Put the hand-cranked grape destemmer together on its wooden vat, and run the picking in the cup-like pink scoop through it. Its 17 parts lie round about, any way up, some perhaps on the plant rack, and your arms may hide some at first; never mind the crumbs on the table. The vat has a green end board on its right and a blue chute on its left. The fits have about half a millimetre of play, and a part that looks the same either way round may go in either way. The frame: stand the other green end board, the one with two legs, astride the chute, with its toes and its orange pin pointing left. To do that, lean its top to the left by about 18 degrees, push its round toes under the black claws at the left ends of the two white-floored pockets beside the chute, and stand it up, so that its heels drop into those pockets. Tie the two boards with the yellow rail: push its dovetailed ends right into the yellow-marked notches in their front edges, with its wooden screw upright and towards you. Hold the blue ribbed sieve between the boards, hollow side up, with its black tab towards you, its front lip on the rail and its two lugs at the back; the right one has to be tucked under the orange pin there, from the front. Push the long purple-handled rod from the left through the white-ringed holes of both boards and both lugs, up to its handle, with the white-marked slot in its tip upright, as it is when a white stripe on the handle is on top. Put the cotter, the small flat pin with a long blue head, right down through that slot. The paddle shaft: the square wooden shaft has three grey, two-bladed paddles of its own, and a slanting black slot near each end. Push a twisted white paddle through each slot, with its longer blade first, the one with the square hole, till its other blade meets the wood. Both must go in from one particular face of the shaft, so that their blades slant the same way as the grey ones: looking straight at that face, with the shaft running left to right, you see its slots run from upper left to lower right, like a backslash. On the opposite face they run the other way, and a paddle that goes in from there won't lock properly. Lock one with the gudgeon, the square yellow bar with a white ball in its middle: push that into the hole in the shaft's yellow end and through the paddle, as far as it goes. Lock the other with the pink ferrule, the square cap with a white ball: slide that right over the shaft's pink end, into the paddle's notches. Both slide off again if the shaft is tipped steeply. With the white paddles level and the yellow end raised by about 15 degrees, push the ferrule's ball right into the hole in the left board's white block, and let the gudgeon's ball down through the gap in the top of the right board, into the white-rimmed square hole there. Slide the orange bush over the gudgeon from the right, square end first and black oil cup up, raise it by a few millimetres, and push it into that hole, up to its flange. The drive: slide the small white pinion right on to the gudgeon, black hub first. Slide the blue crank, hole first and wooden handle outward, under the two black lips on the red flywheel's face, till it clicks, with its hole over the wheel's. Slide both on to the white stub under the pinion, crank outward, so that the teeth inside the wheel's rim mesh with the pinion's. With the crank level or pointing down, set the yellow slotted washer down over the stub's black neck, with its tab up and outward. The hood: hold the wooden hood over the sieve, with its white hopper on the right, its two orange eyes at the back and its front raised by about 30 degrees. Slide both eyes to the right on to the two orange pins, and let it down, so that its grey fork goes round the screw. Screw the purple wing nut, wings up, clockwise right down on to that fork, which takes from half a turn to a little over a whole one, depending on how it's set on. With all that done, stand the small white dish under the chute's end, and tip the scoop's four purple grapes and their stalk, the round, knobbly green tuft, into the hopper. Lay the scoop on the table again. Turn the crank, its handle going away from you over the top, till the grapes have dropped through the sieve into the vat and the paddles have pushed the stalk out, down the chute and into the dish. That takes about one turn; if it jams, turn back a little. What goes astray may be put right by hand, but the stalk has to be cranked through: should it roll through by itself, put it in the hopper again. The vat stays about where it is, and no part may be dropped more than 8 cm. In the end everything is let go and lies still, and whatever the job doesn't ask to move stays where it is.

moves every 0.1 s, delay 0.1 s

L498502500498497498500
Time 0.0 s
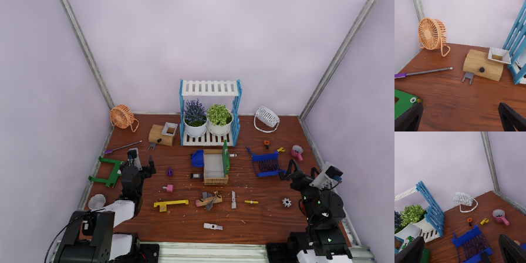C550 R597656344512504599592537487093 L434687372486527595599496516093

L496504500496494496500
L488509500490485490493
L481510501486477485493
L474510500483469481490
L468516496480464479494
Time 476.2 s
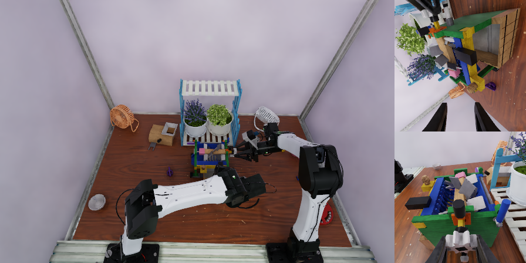C550 R539686377403525497499507600035 L519672346482557580476576440034

hold
hold
hold
hold
R499500500
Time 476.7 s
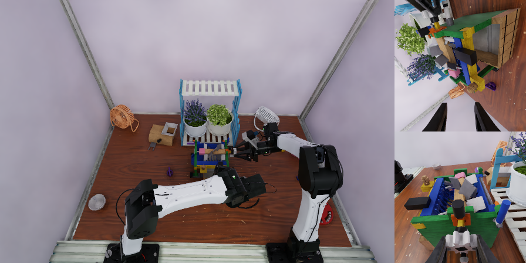C550 R539686377403525497499507600035 L519672346482557580476576440034

hold
R497500500
R495500500
R493500500
R493500500
R493500501
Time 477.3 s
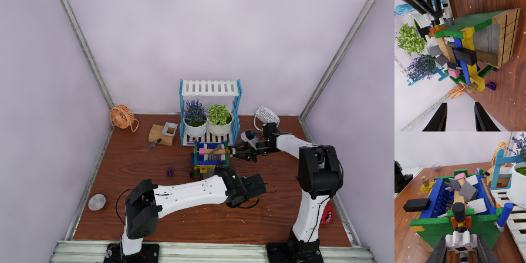C550 R537686377403525497499507600035 L519672346482557580476576440034

R493500501
R494500500
R495500500
R497500500
R497500500
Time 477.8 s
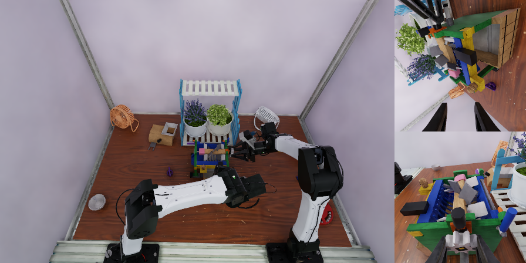C550 R536686377403525498499508600035 L519672346482557580476576440034

R498500500
R498500500
R498500500
R498500500
R498500500
R498500500
R500500500
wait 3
R500500500500500500514
R500500500500500500509
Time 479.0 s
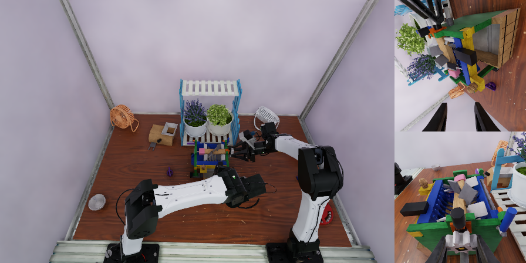C550 R536686377403525498500508600035 L519672346482557580476576440034

R500500500499500500508
R503500501
R505500503
R505500503
R503500502
R503500502
R503500502
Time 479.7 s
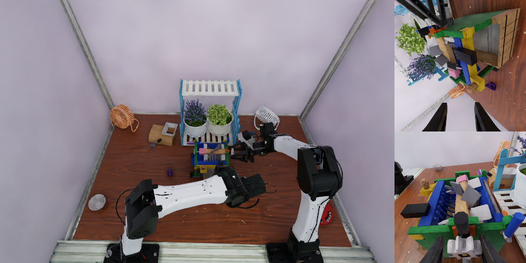C550 R535686377403525496498508600043 L519672346482557580476576440034

R502500502
hold
hold
hold
hold
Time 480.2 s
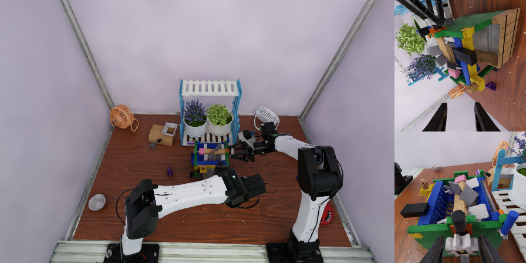C550 R535686377403525497499508600043 L519672346482557580476576440034

hold
R507499500
R514498501
R530498497497505498500
R541502490492508496500
R547511476483517491495
R548515464478524485495
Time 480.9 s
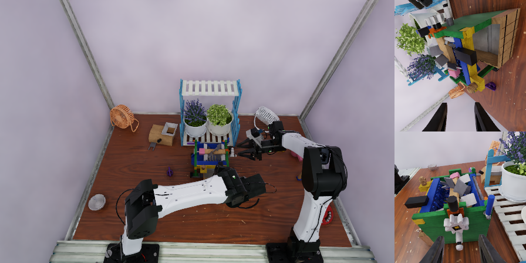C550 R543684379403526502504508600043 L519672346482557580476576440034

R546516457475529481494
R546515465475531479500
R549521470473534479494
R551527470471535479500
R552530466469536479495
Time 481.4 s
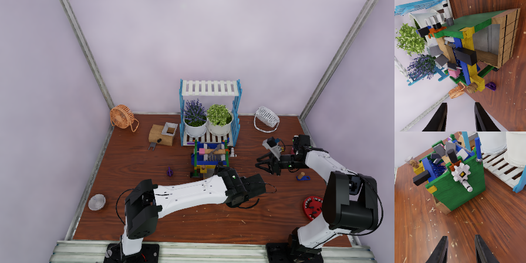C550 R565688363418550526545531584033 L519672346482557580476576440034

R553530463468536479500
R553530460467537479495
R554530457467537479500
R554530454467537479495
R555530453467537479500
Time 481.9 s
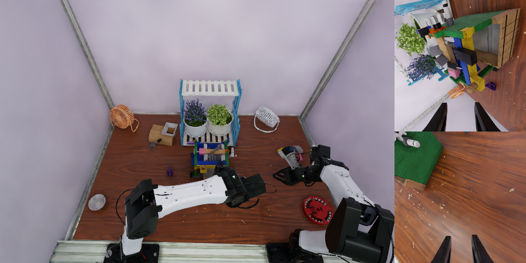C550 R586695351449578535583536542025 L519672346482557580476576440034

R555529452467537479494
R555528451467537479500
R553526451468536479495
R552524451469535479500
R541520459475528483500
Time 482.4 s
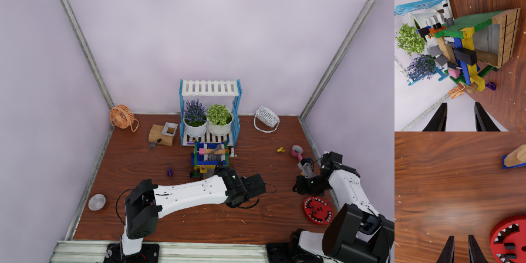C550 R607702336483597519598519490017 L519672346482557580476576440034

R532517466479522486500
R519511477486514490500
R511508484491508494500
R506507488494504496500
R503506490495503498500
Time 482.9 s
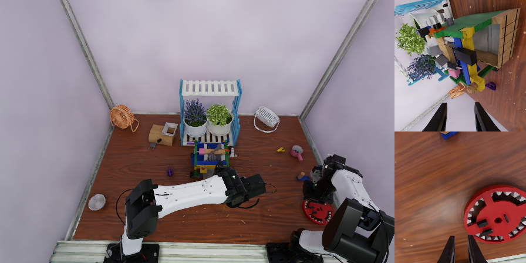C550 R616705329498600505594504467017 L519672346482557580476576440034

R502506491495502498500
R501506491495502498500
R501506492496501499500
R500505494
R500502498
